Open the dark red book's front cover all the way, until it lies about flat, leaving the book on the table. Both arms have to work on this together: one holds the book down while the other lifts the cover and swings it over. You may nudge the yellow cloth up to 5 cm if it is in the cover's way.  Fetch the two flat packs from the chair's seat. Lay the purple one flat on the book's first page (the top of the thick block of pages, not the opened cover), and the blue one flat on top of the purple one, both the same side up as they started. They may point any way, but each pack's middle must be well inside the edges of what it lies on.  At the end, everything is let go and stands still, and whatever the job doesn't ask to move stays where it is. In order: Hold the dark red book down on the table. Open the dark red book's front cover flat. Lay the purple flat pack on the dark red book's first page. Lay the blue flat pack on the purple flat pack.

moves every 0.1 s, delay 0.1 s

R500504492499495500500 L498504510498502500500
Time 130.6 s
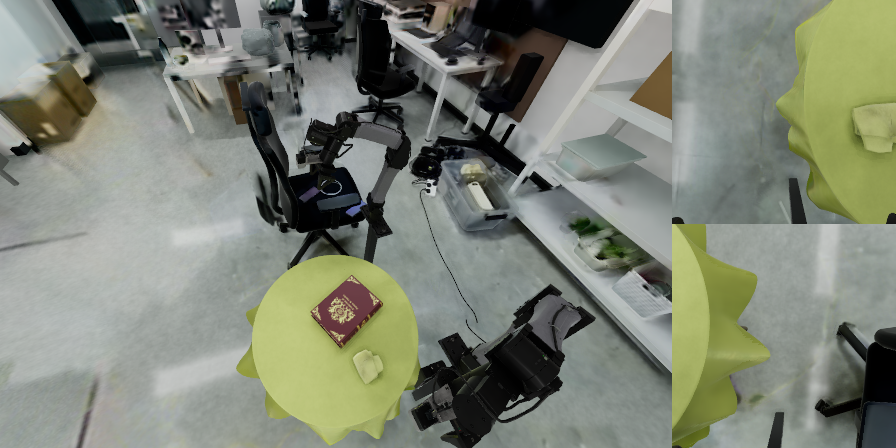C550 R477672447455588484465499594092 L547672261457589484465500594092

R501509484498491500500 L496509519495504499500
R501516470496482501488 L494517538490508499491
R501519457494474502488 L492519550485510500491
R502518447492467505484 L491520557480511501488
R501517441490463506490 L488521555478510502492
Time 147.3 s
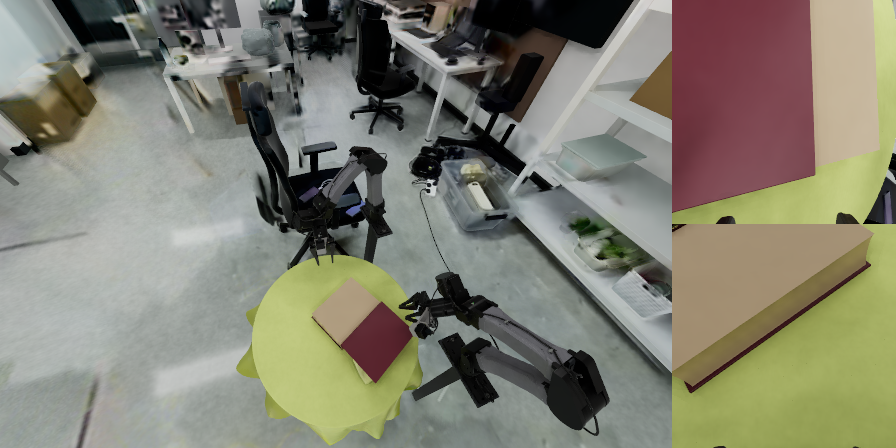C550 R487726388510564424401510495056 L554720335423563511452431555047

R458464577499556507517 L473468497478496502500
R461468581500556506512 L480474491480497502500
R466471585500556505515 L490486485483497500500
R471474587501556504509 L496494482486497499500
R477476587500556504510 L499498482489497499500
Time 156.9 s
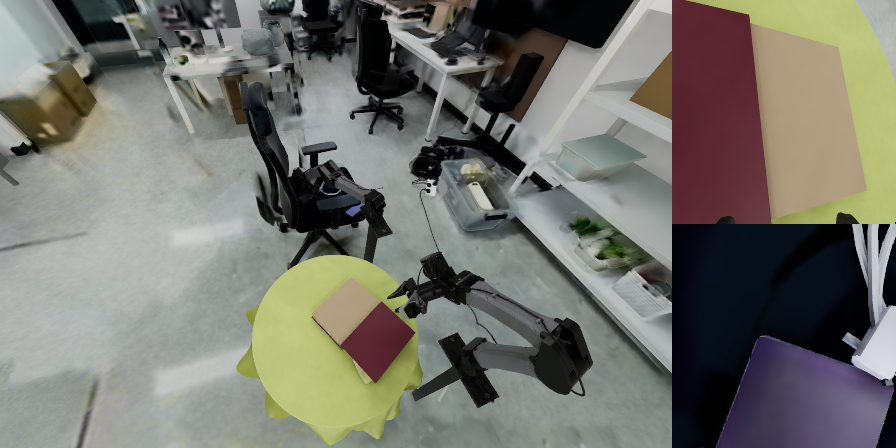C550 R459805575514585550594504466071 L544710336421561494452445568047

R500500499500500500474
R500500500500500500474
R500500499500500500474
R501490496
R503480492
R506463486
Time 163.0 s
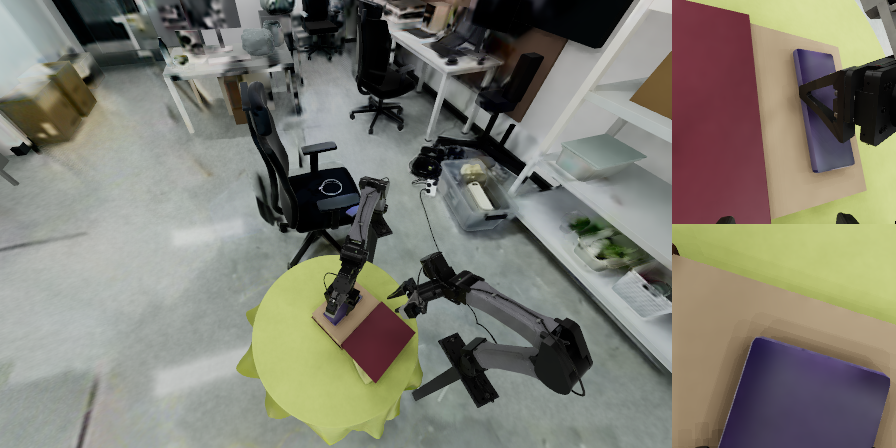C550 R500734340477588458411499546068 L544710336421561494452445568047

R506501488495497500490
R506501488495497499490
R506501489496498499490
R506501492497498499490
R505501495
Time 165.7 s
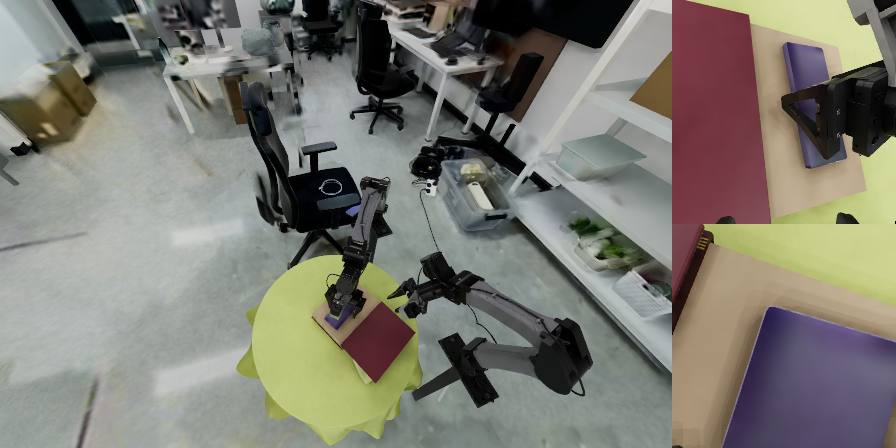C550 R504733340481588456410502543091 L544710336421561494452445568047

R505433536496505501500
R494451554499513499500
R483469571502521497500
R472486585504528495500
R463491589504534495500
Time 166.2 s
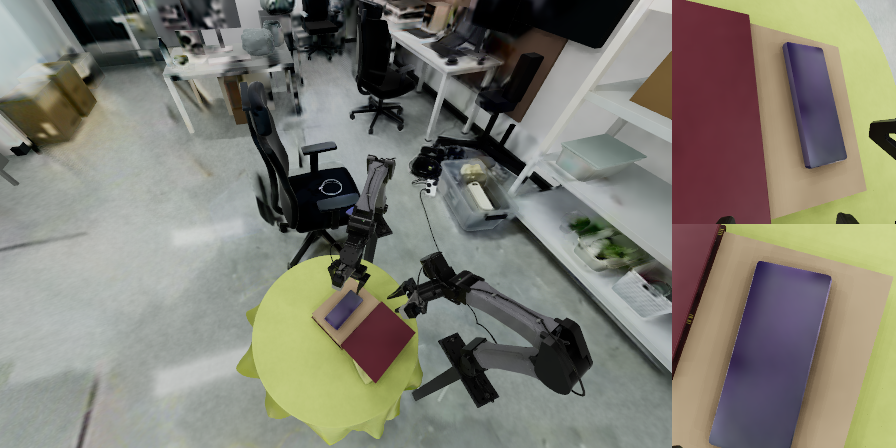C550 R505716357479587456414505551091 L544710336421561494452445568047

R462492589503536495500
R464491587503537496500
R465492587503537496500
R467494588504537495500
R468495589504537495500
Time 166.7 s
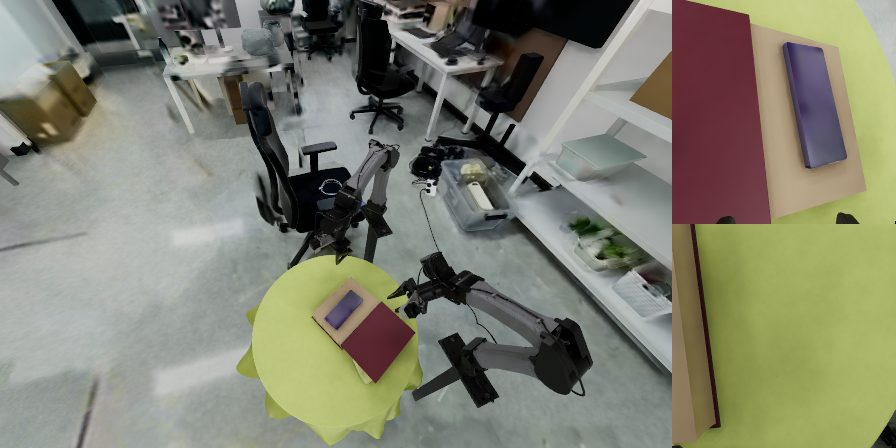C550 R490715390472592472445508583091 L544710336421561494452445568047

R470496589505536495500
R472497589505535495500
R474497589505534494500
R476498589505534494500
R478497587505533494500
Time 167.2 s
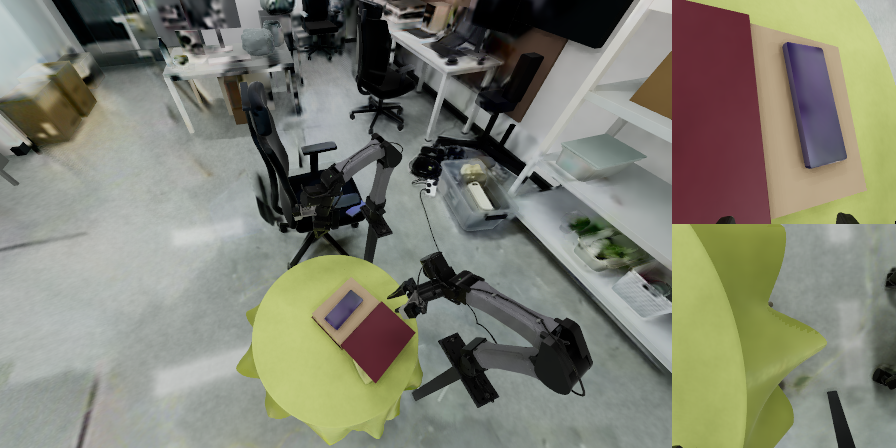C550 R476716425472595490490507599091 L544710336421561494452445568047

R483495586504533494500
R486495585503533493500
R497494587501535493500
R506495586500536493500
R519494584498537493500
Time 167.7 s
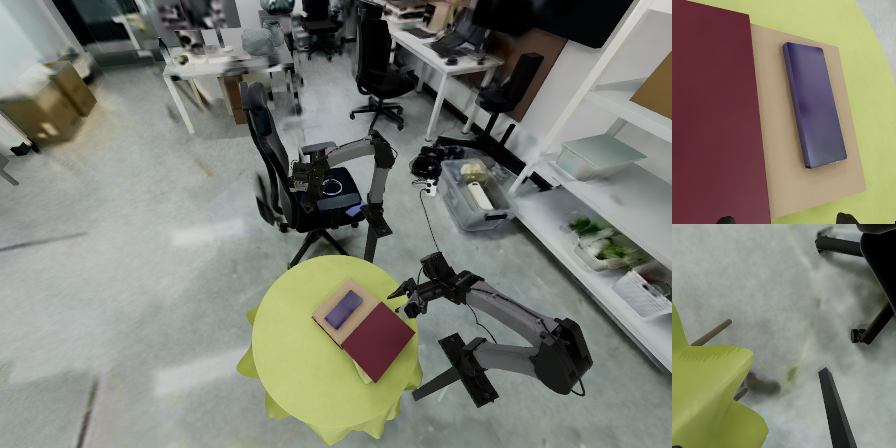C550 R470717461480598504537504593091 L544710336421561494452445568047

R527494580496538492500
R533494578494539493500
R536494575492539493500
R539495572491539493500
R540496570491539493500
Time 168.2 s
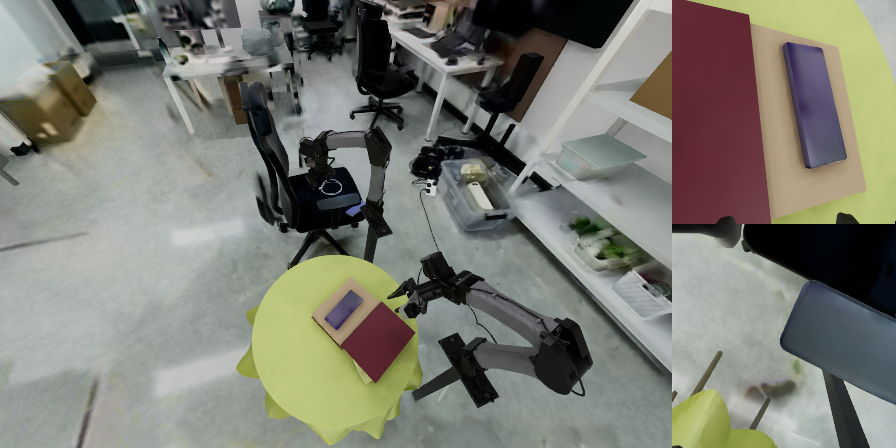C550 R481717497492599507580502560091 L544710336421561494452445568047

R547499564490539495500
R553502559490539496500
R563506548489539497500
R567509541489538499500
R571513532489537501500
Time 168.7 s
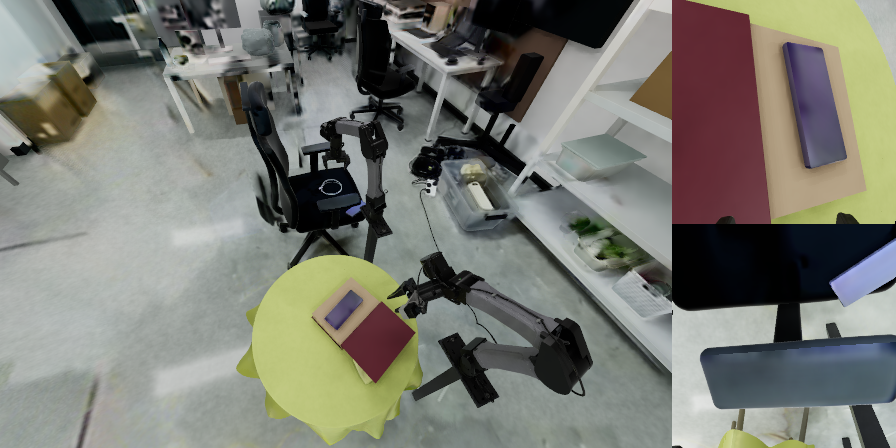C550 R502720525499600498599501510091 L544710336421561494452445568047

R573515527489537502500
R573519523488536503500
R573522522488536503500
R570526522489535503500
R567526526491535504500
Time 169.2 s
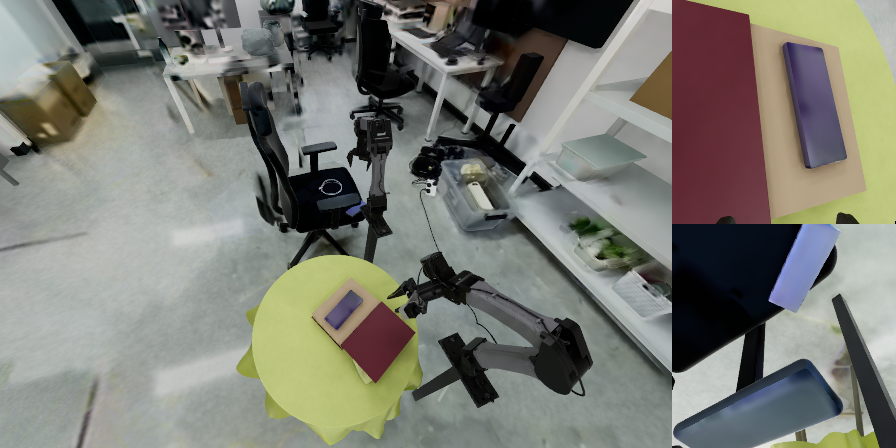C550 R534729538493599486591501460091 L544710336421561494452445568047

R551540522494530503500
R537556518496525503500
R512571508498515502500
R495582501500509502500
R486583498501505501500
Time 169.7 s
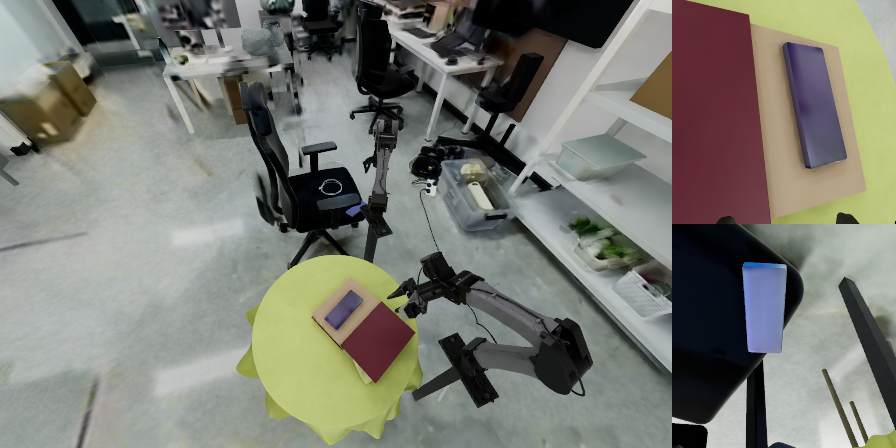C550 R553750543485597480573497432091 L544710336421561494452445568047

R482581502504504500500
R478571504506503500500
R476563502506503500500
R480547502506503500500
R484535503505503500500
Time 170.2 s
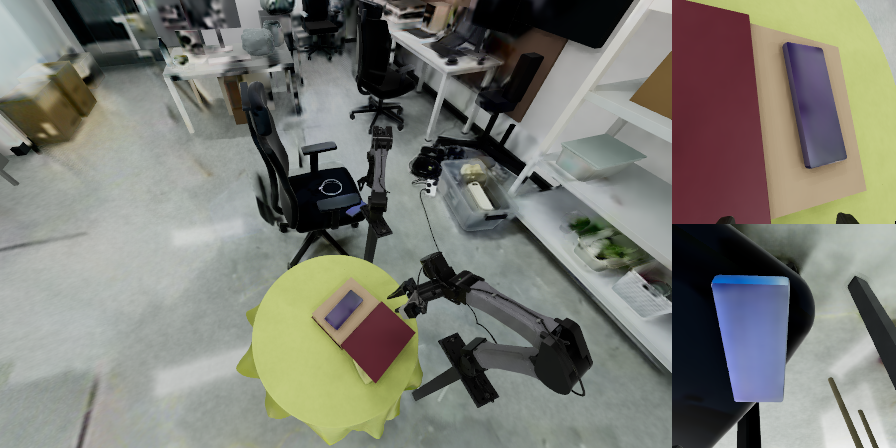C550 R545780538484596478572497431091 L544710336421561494452445568047

R490519504504503500500
R495510504503503500500
R497505501
R497503497
R497503495
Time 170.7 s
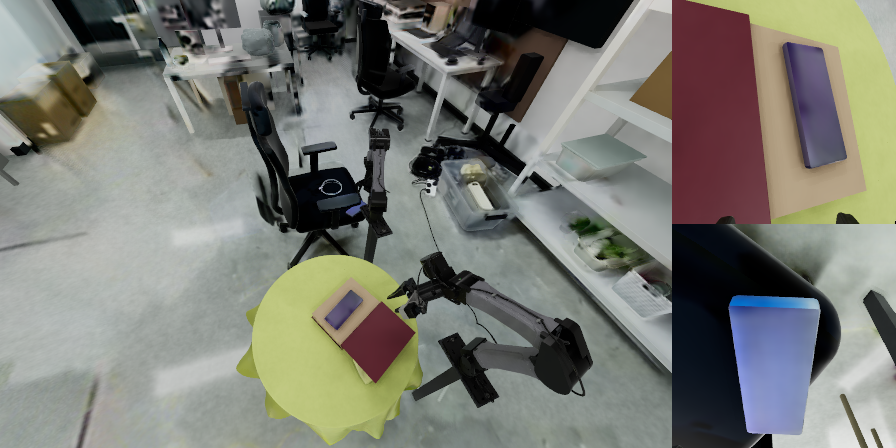C550 R543786541484597484572500430091 L544710336421561494452445568047

R497503494497502501500
R498502494
R498502496
R499500497
R499500497
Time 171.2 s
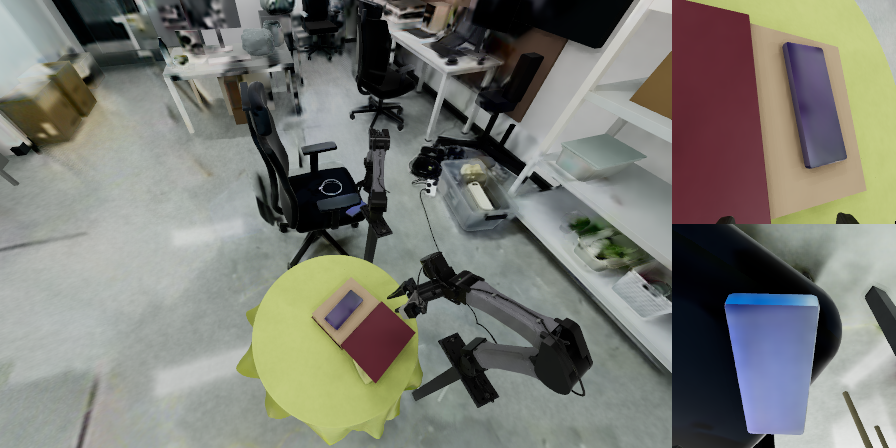C550 R542787540483597483570500429091 L544710336421561494452445568047

R500499498
R500499498
R500500498
R500499498
hold
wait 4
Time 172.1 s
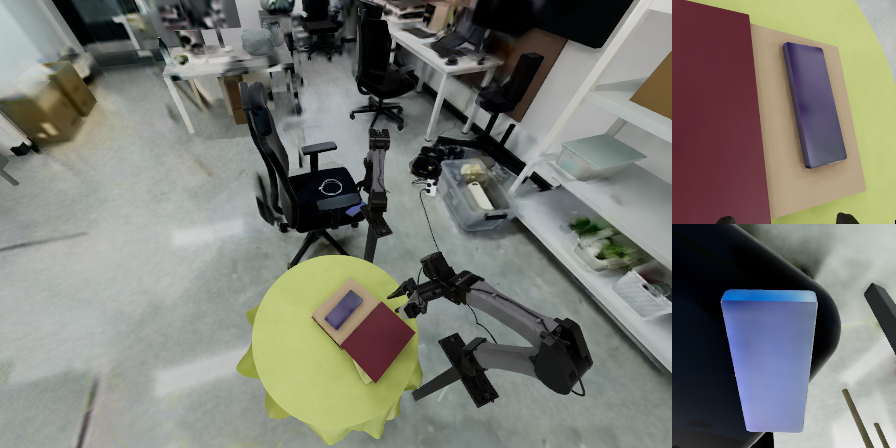C550 R542787539483597482570499429092 L544710336421561494452445568047

hold
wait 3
R495508500
R490517499
R482529498501501500500
R478537500503503500500
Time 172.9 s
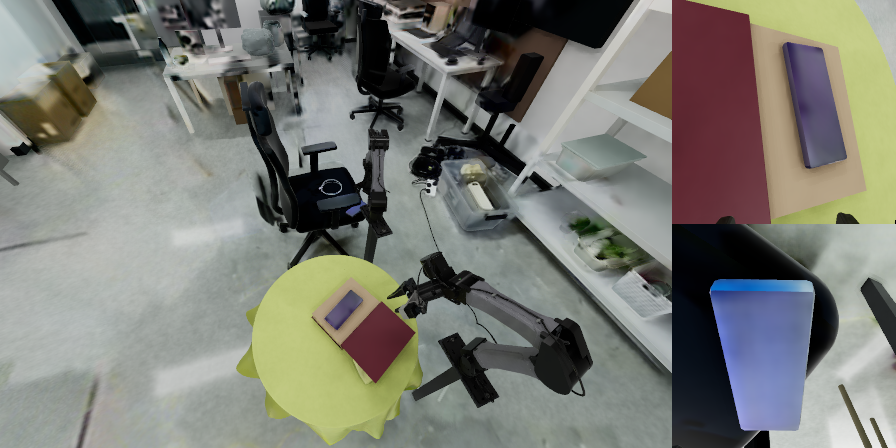C550 R540789537483596479571497430092 L544710336421561494452445568047

R482537505505503500500
R488533508506504500500
R494526511507504500500
R497522513507503500500
R497517514508502500500
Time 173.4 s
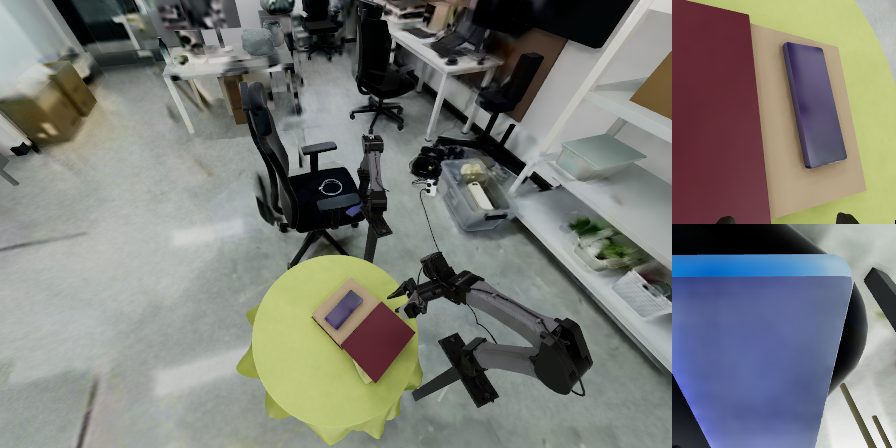C550 R535802532484596476570495429092 L544710336421561494452445568047

R497514514507501500500
R497509514507501500500
R498506513506501500500
R499504513506501500500
R500504512505501501500
